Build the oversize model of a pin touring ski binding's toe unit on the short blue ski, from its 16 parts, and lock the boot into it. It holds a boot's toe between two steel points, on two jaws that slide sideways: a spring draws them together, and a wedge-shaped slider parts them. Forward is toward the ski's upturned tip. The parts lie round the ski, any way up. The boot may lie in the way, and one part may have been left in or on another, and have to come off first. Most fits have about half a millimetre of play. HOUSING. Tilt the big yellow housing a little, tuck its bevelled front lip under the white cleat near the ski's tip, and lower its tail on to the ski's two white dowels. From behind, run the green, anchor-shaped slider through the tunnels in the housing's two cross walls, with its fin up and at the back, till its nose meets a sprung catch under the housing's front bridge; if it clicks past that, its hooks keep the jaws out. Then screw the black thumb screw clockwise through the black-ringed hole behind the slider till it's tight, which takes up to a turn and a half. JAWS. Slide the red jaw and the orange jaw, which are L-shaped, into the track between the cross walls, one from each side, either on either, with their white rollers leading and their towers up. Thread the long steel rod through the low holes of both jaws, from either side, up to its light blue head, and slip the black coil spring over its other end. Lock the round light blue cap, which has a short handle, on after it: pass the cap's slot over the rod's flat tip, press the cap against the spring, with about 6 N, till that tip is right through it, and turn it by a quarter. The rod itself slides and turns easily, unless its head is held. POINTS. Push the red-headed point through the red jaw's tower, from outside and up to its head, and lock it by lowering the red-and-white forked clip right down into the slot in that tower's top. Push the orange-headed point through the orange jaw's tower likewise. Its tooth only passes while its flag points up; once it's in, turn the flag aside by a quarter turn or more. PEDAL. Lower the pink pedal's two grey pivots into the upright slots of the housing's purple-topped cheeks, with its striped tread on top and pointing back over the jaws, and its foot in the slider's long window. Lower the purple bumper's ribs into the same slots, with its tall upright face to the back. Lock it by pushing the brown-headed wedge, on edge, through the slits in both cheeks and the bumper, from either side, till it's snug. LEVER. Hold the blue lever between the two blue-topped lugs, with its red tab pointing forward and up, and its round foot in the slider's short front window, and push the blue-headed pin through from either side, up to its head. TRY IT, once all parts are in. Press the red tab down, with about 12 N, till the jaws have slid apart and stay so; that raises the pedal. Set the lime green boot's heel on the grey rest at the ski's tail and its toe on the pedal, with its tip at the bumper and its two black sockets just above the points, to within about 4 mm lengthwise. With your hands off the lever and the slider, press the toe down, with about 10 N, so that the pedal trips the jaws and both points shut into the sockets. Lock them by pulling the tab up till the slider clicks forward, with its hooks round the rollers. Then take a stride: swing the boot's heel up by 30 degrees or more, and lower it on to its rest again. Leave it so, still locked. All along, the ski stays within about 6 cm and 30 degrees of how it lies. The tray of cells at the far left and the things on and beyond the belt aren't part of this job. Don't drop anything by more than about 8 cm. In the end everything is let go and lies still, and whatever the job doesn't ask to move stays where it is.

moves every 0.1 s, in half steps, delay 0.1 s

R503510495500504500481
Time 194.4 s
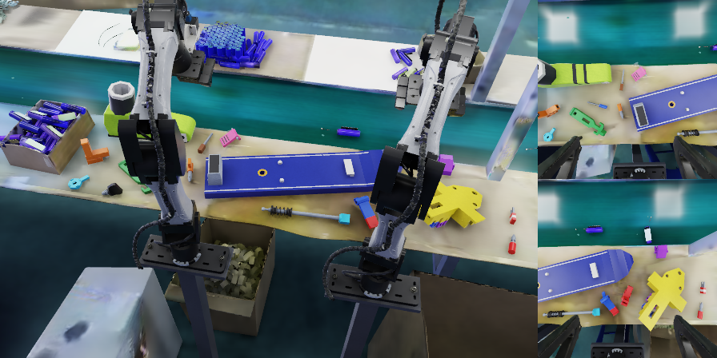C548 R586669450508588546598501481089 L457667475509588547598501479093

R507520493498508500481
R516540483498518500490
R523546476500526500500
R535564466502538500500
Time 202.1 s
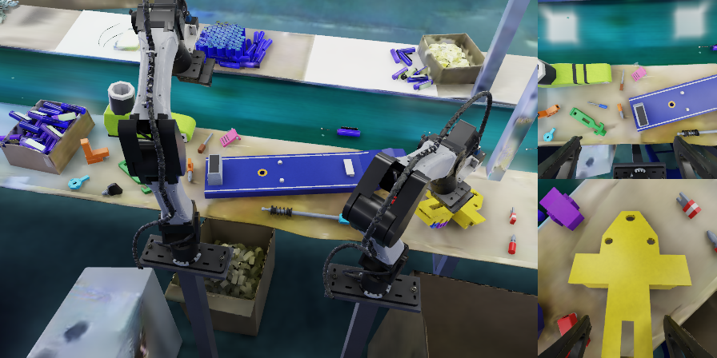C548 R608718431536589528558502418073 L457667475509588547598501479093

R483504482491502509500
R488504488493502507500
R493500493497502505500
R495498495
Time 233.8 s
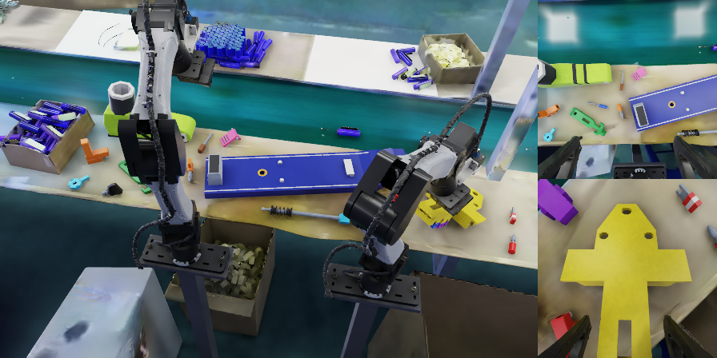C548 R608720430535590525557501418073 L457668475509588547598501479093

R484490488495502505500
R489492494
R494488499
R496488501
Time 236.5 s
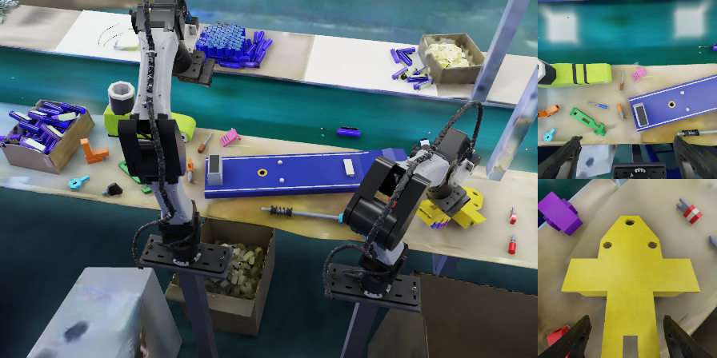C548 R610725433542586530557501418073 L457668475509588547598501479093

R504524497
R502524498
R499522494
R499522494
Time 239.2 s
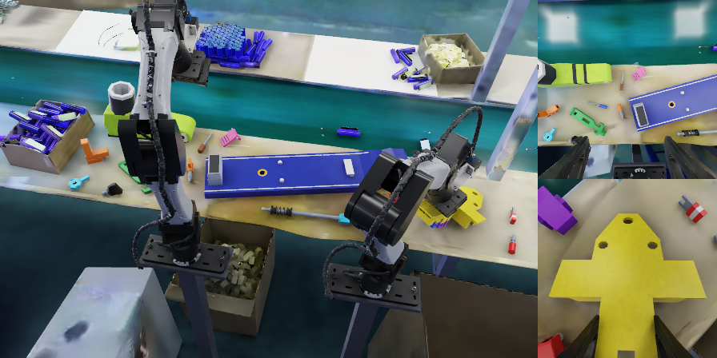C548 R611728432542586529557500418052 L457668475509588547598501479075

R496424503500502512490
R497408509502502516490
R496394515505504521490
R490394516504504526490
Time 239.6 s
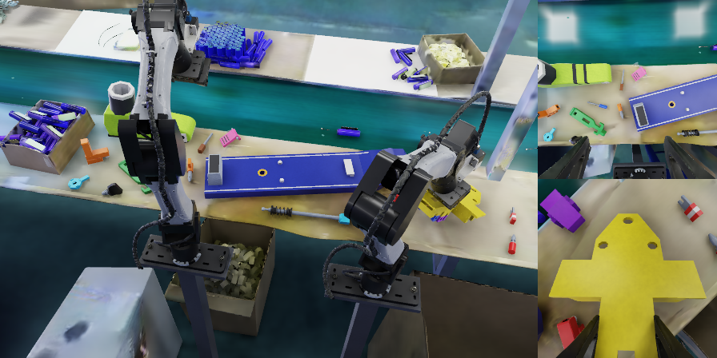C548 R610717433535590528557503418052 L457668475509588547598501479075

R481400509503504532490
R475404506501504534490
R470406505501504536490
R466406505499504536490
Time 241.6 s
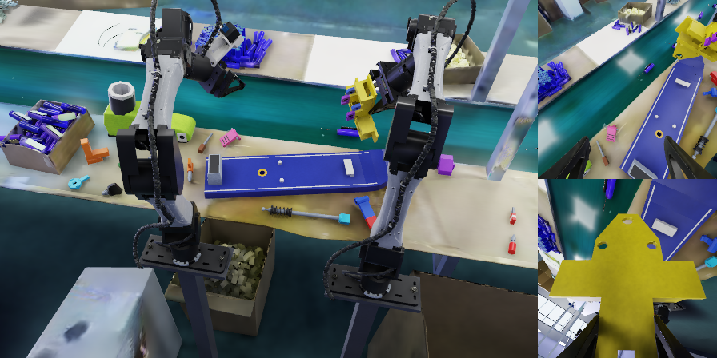C548 R556679473444579524523543413052 L487667482570552549548516414075

R376444576503508560490 L618464516575602474500
R380444577503508560490 L608470508571598475500
R397446566504506554490 L589474501556574479500
R414448558505504548490 L574472497544550483500
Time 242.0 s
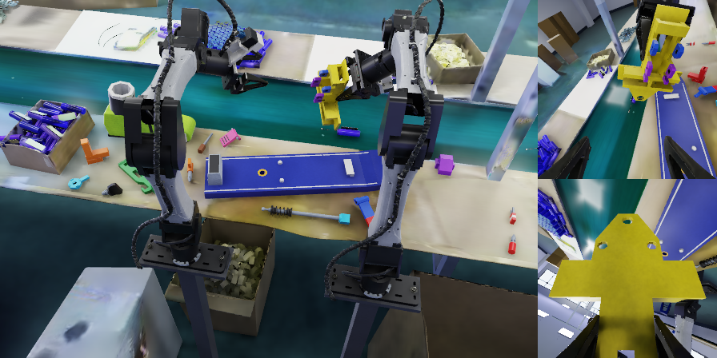C548 R539677484429565526509545411052 L504668487591535522509537407075

R436456542506502540490 L553470492532528485500
R450462530505500532490 L542472494523518488500
R464468518504498526490 L524484496511510492500
R473470508505496519490 L514492496503506493500
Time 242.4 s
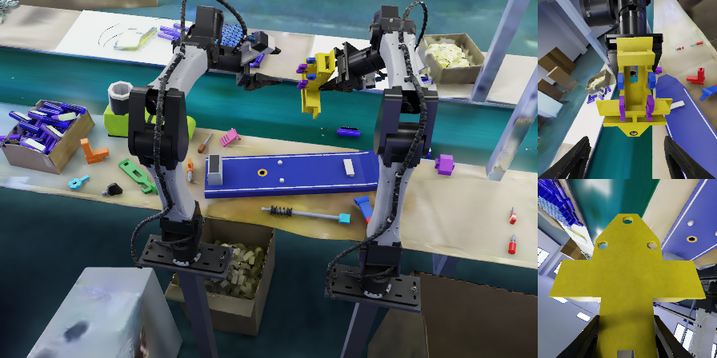C548 R533675489423557529501547411052 L511664487594528517500550413075

R478472501504496516490 L505496495499504494500
R480472499504494514490 L505498495497504496500
R479472497504494514490 L505498493497504496500
R479470497506494513490 L505498493497506496500
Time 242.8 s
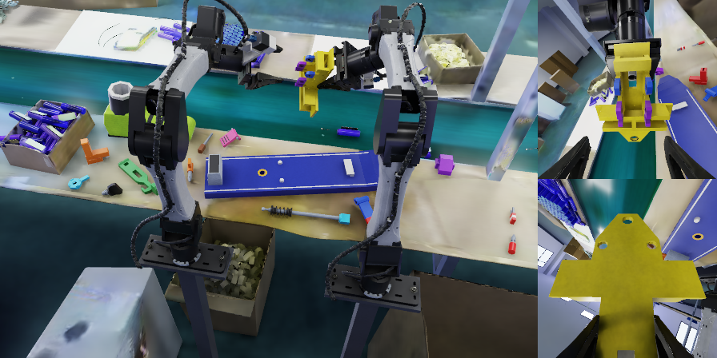C548 R532675490422555530499546411052 L511664487595528517501550414075

R481472497506494511490 L505498493497504496500
R488478498505496507490 L503500493
R493484497503498506490 L502502498
R500486498 L500502498
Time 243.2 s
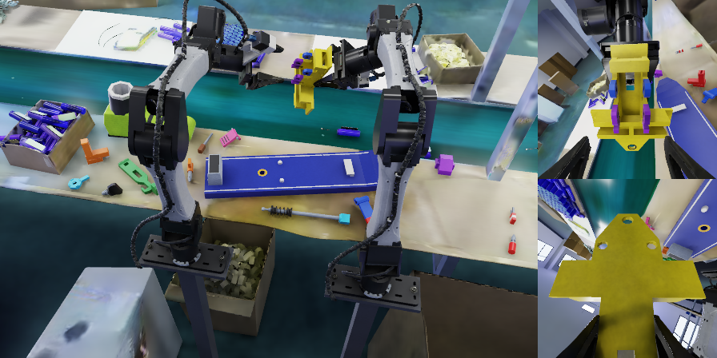C548 R530673490419551528499547412052 L511664486595526515500549413075

R502490500
R502492500
R502492500
R502494500
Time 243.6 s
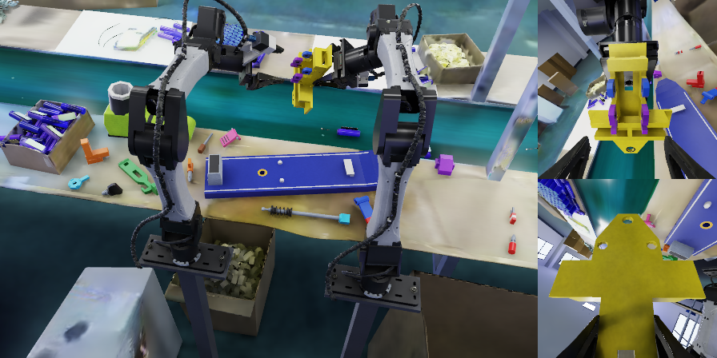C548 R530672490418550528498547412052 L511664486595526515500549413075

R502494500
R502496500
hold
hold
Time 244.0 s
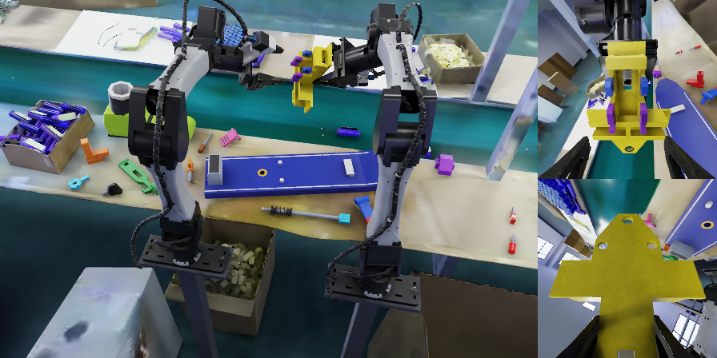C548 R530672490418550529498548412052 L511664486595526515500549413075

hold
hold
L512500502498502498500
L527500502493506497500
L539504504493504497500
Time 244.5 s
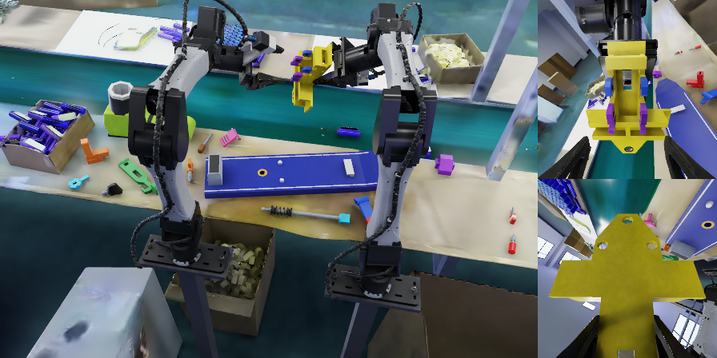C548 R530672490418550529498548412052 L513664486596526513499548412075

L544510508
L540508512
L535510517
L527512520
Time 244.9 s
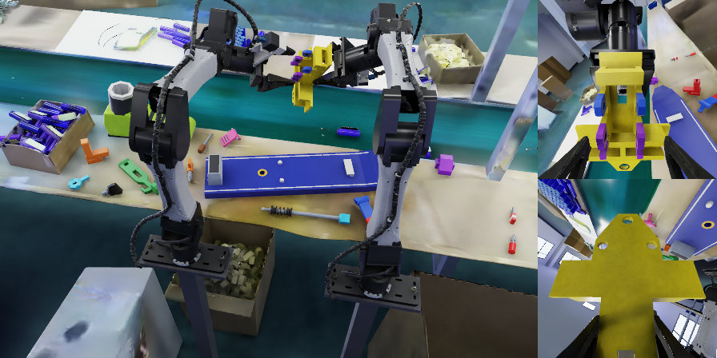C548 R530672490418550529498548412052 L520664485597524510497547412075

L523514519501494504500
L515512518501494504500
L511510519501494504500
L507508517500494502500
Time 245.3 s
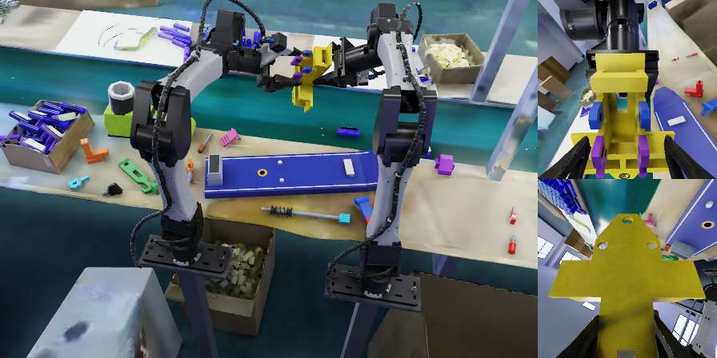C548 R530672490418550529498548412052 L522665485596525510497547412075

L504506516
L504506514
L504508512
L502508512
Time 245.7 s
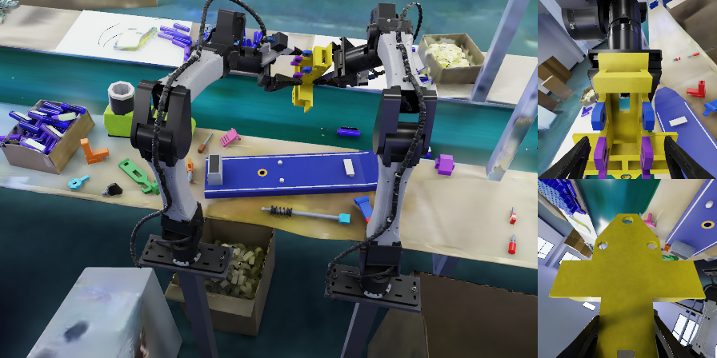C548 R530672490418550529498548412052 L523665486596524511498547412075

L502508510
L501506506
hold
hold
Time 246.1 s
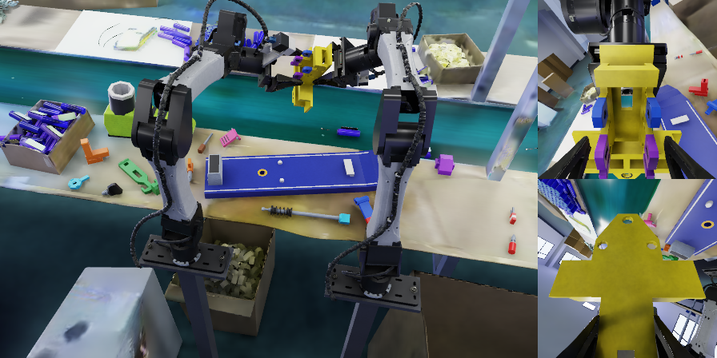C548 R530672490418550529498548412052 L523666487596525512499547412075

hold
L500498500500500500460
L500498498500500500460
L500498498500500500460
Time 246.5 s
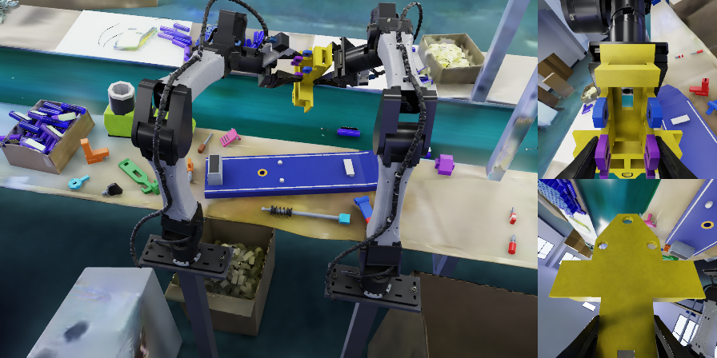C548 R530672490419550529498548412052 L523666487596526512499547412049

L500498500502500500460
L500498500502500500460
L500498500502500500460
hold
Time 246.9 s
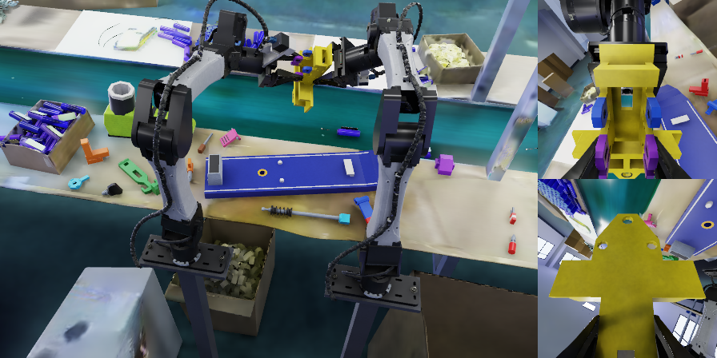C548 R530672490419550529498548412052 L523666487596526512499547412049

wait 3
R500500500500500500514
R500500498500500500513
R500500498500500500511
R500506500 L500490498
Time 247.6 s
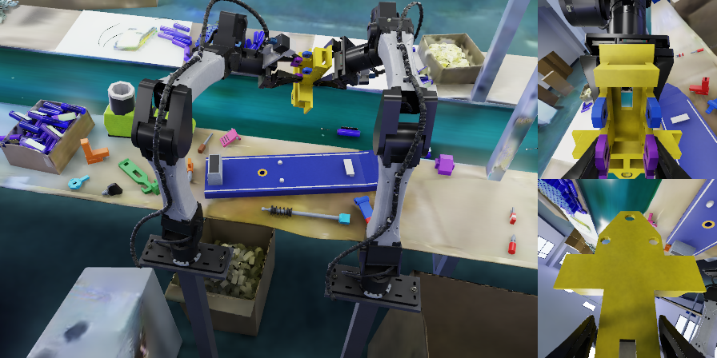C548 R530670489419550530498549413064 L523668488595527513500546411049

R501514504 L501486496
R501516506 L501486496
R501516506 L501486496
R501516506 L501486496
R501516504 L501486496
R499514504 L501486496
R499514504 L501488496
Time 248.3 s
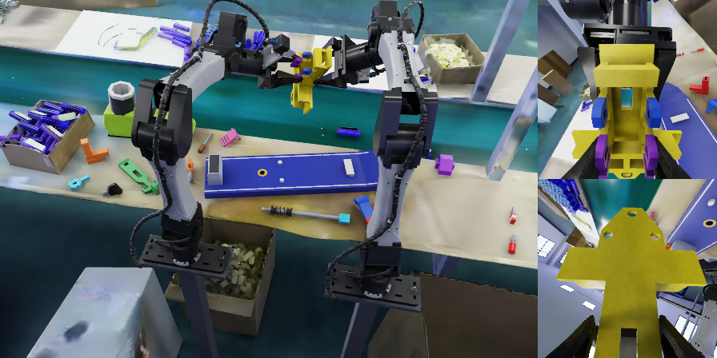C548 R530670489419550530498549413064 L523668488595527513499546411049

R501514504 L502488498
R500510502 L500488498
R500504500 L500490500
L500494500
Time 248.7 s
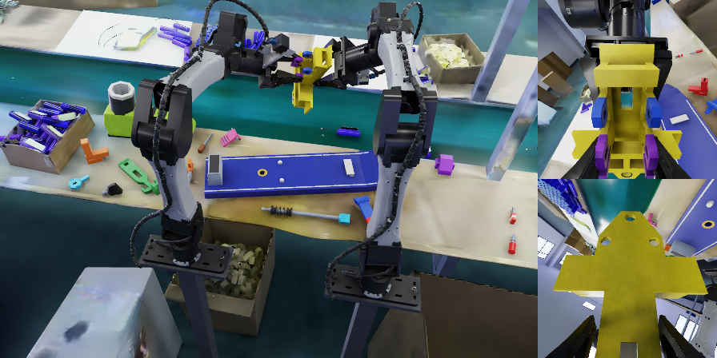C548 R530671490419550529498548412064 L523667487596526512499546411049

hold
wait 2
R508498497
R515492494
R521488491
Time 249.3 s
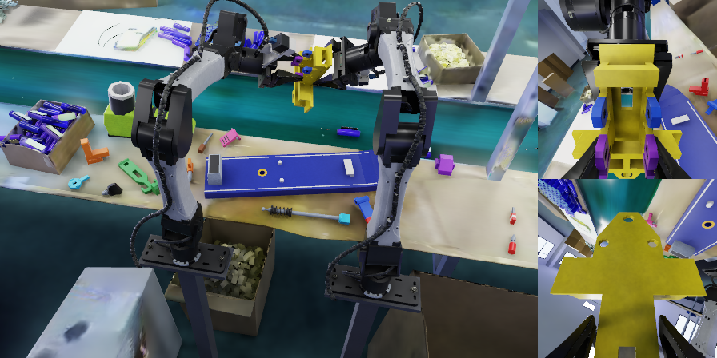C548 R530671489419550529498548412064 L523667487596526512499547412049

R525482488
R525478488
R522478485504496497500
R522484483505494495500
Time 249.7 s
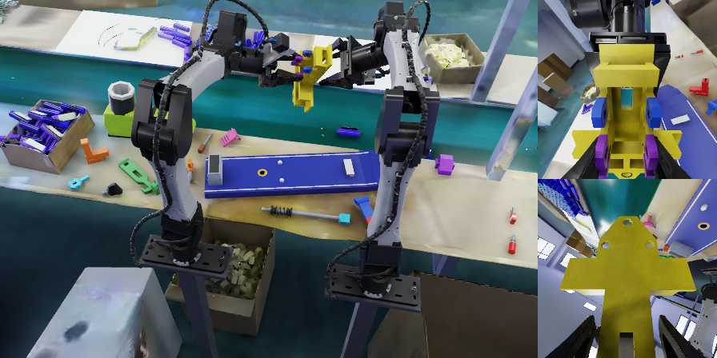C548 R534669488419551530498549413064 L523667487596525512499547412049

R522488483505492493500
R525496478508490489500
R529500475510490486500
R539512466515486479500
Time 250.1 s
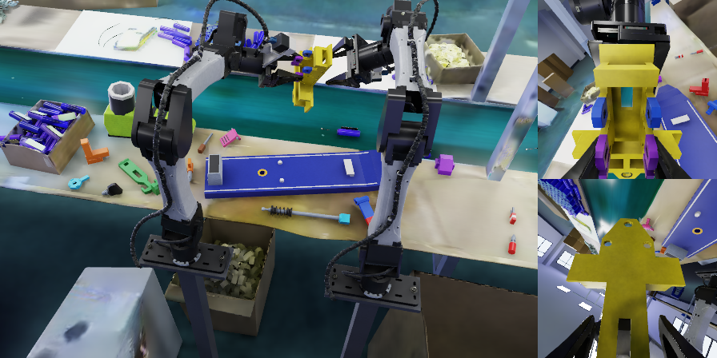C548 R538669487420552529503551414064 L523667487596525512499547412049

R549520460520484471500
R568538443528478457500 L502508498497498507490
R584550427536472446500 L501514496496496511490
R605556407549464434500 L505534491491492524490
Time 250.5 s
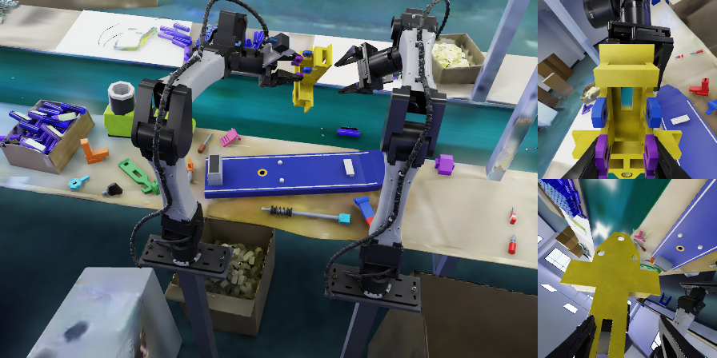C548 R547676482425560528517559421064 L523667487596526512498546411049

R618556397557456425500 L506550487487488536490
R624558396562452418500 L507570483483484549490
R623562404562448416500 L505588479479480560490
R613558418559450420500 L501604480474476569490
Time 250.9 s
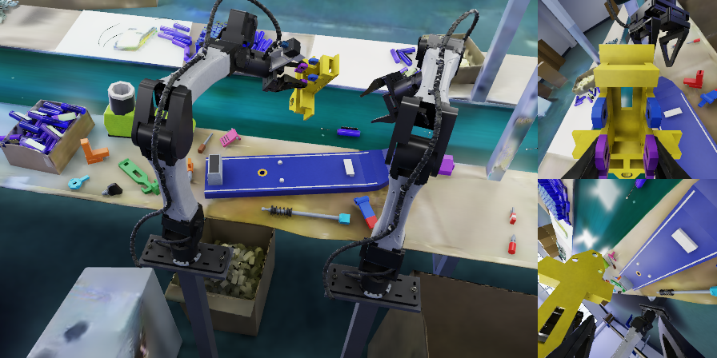C548 R568688464443575535552565445064 L527673483588546515493542409049

R605552431555450425500 L497616482473474573490
R589540446548456432500 L494628485469472577490
R576532456541460439500 L490638485468468582490
R558520469533468450500 L487646482465464586490
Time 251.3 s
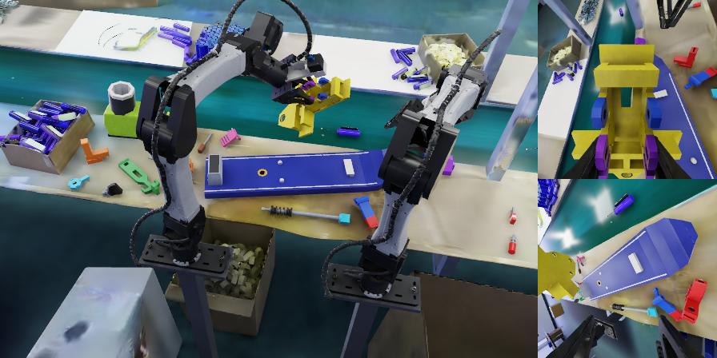C548 R580696456456579542574559467064 L530684479571569515489532406049

R545512475526474460500 L483644478465462590490
R528502486518482471500 L478640475468462594490
R515494490511488480500 L474638474468462596490
R505490493506492485500 L466630473472462593490
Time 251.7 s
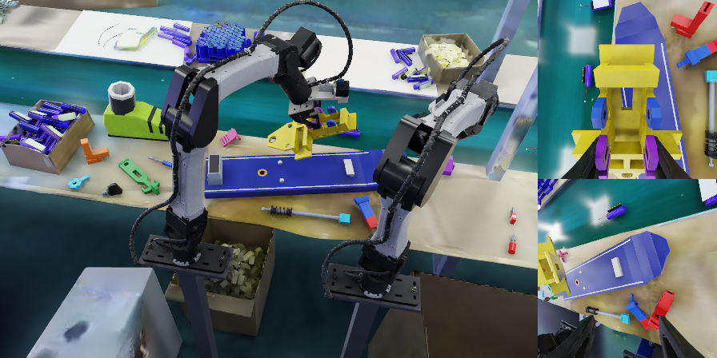C548 R585698453462580547583551480064 L535701475539591511491515402049

R503490491502496490500 L457620470473464591490
R501490492503498491500 L447600472476468581490
R501490492501498492500 L443582474479472572490
R501492492501500494500 L440568479484480557490
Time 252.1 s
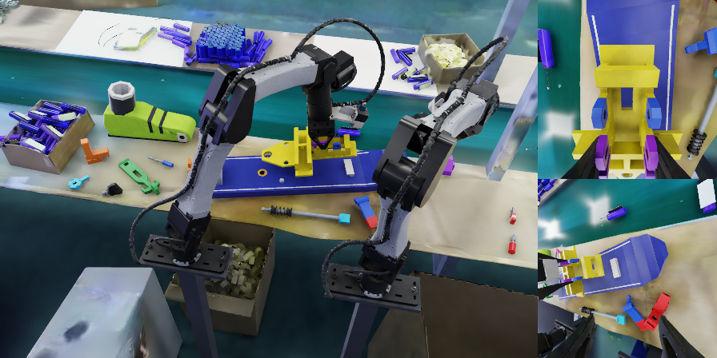C548 R585698453464580547585549482064 L538715472510599504499504400049

R501496494 L441560483489486544490
R499500496 L440548481492490538490
L444540480491492534490
L449538482491494532490
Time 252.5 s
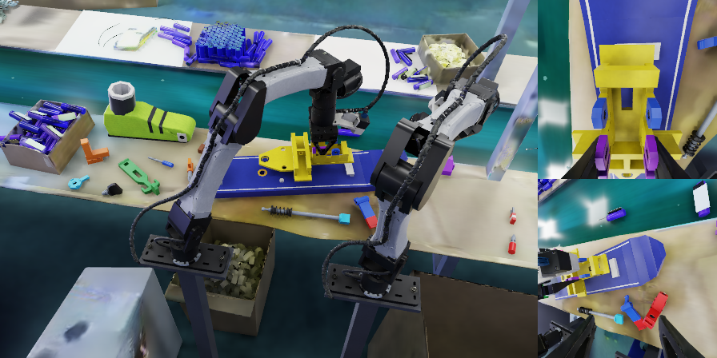C548 R586697453465581548586547482064 L537718472504600503504503400049

L451536481490496530490
L451536481490496530490
L451536481490496530490
L455532481490498528490
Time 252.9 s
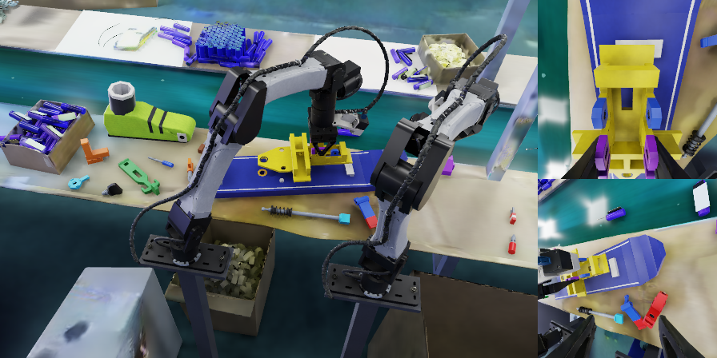C548 R586697453465581547586547482064 L536719472501600503505503400049

L461526482491498524490
L472512486492500515490
L482500491495500509490
L493496495
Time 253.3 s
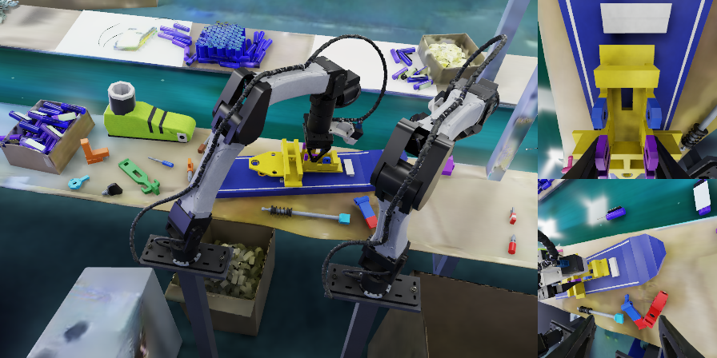C548 R585697452465581547586548482064 L531723470491600499506500400049

L498496498
L502496502
L504496501
L505496503
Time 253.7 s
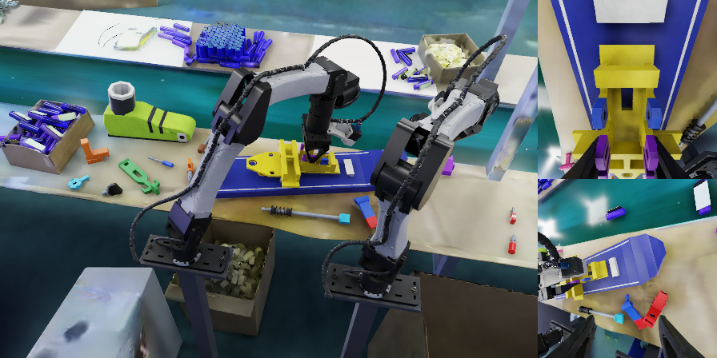C548 R585697452465581547586548482064 L530722470490599499506499400049

L505496503
L505498503
hold
hold
hold
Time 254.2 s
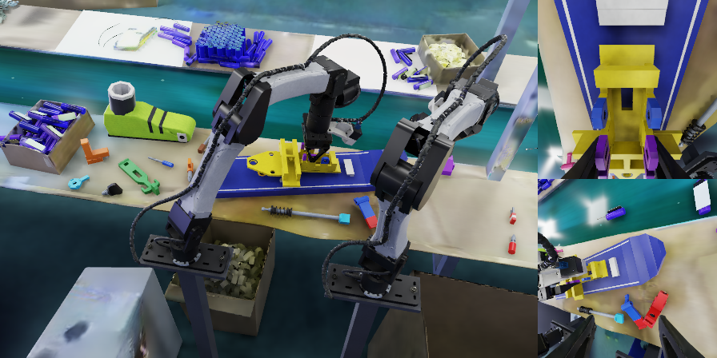C548 R585697452465581547586548482064 L531722470491600499506500400049

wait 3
L506504499502500498490
L510508497501500496490
L510510497
L509512495
L511516490501500496490
L509516491
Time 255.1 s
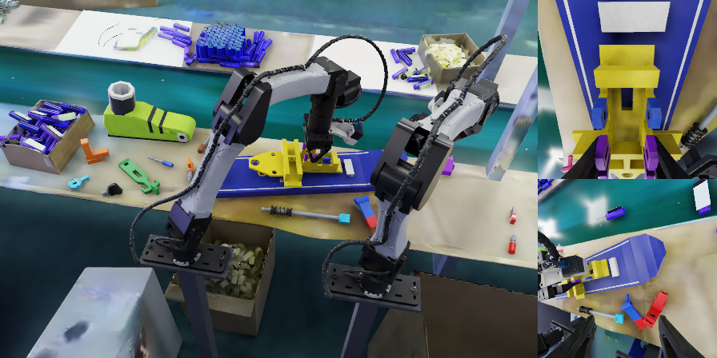C548 R585697452465581547586548482064 L532723470492600500505501400049

L507512491
L505504495
L506502497
L503502495
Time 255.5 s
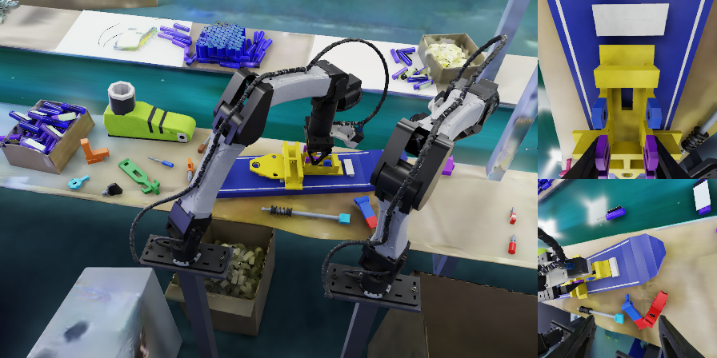C548 R585697452465581547586548482064 L533724470492600501505501400049

L501502494
L501500494
L501500494
L501500496
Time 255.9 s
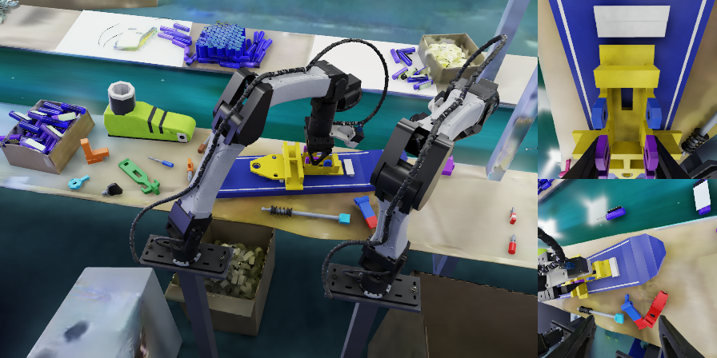C548 R585697452465581547586548482064 L533725470493600501506501400049

L501500496
L501500496
hold
hold
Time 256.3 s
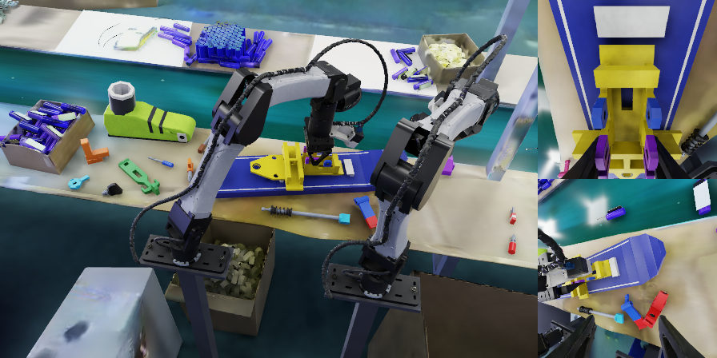C548 R585697452465581547586548482064 L533725470493600501506501400049

L506500497
L508500497
L510500498500500498490
L511500504
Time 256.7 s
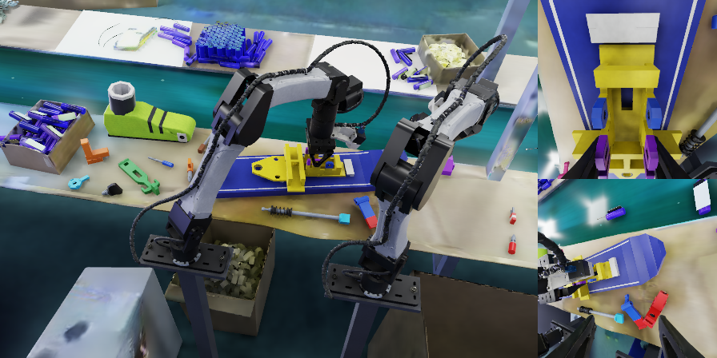C548 R585697452465581547586548482064 L534725468494600500504500400049

L510500511
L512500514502496498490
L516500514
L519500515501498496490
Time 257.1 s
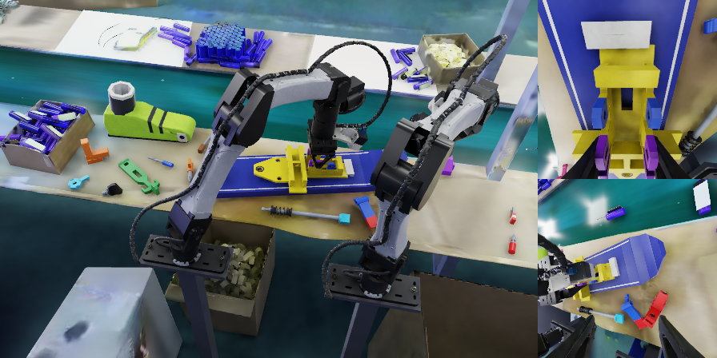C548 R585697452465581547586548482064 L535725467495600500505500400049

L517502516
L512500514
L511498517
L508498515
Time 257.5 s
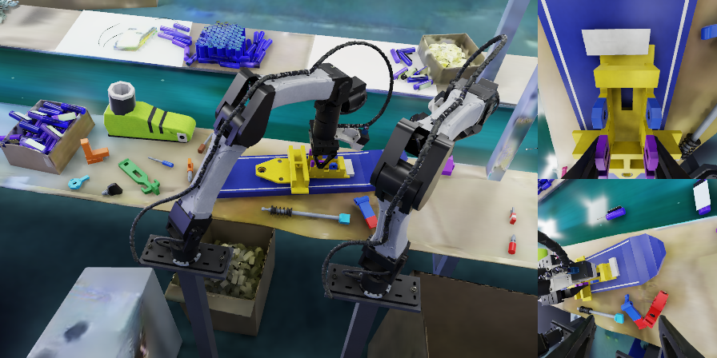C548 R585697452465581547586548482064 L536725467495600499504500400049

L509498517
L508498515
L506498515
L508498513
L508498511
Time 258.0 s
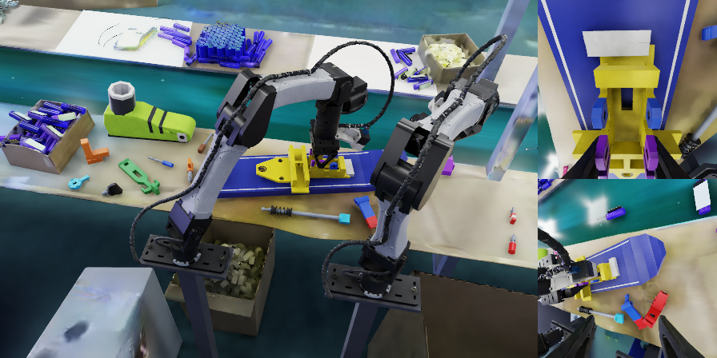C548 R585697452465581547586548482064 L537725468494600499504500400049

L507500507
L507500507
L505500507
L505500509
L504500512501496496490
L504500516
L503502518503496495490
L503502518503496495490
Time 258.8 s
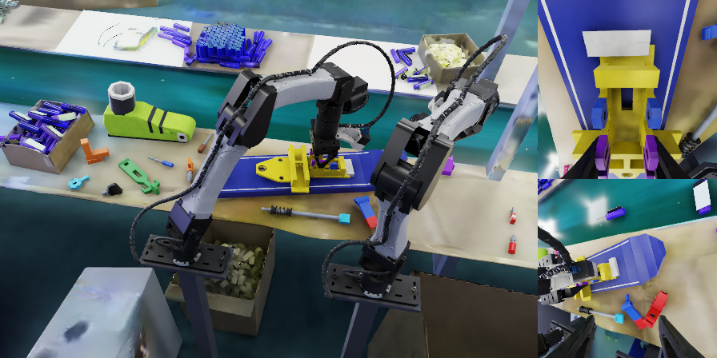C548 R585697452465581547586548482064 L537725468494600499504500400049

L502502516503494495490
L504502516503494495490
L502502516503494495490
L502502516503494495490
L504502516503494495490
L504502516503494495490
L504502516503494495490
L503502518501494496490
L501502518502494498490
L501504518501494496490
L500508516503494493490
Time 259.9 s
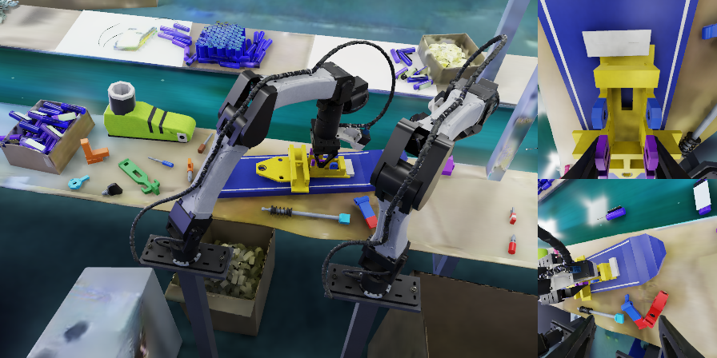C548 R585697452465581547586548482064 L537725468493600499503499400049

L500510516503492491490
L500512516502492490490
L500514516502492490490
L500516516502492488490
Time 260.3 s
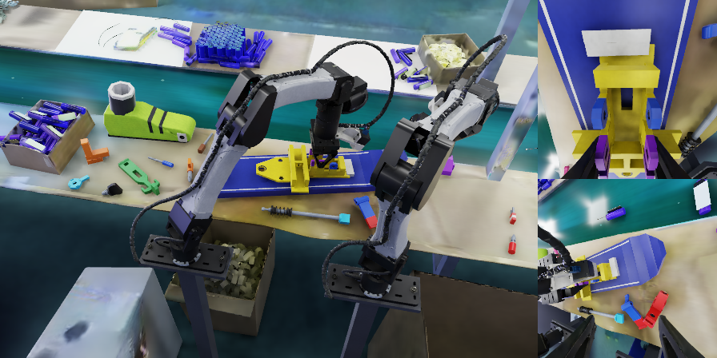C548 R585697452465581547586548482064 L536725468495600498503499400049

L502516516502492488490
L502518516504494487490
L502518516502494490490
L502518516502494490490
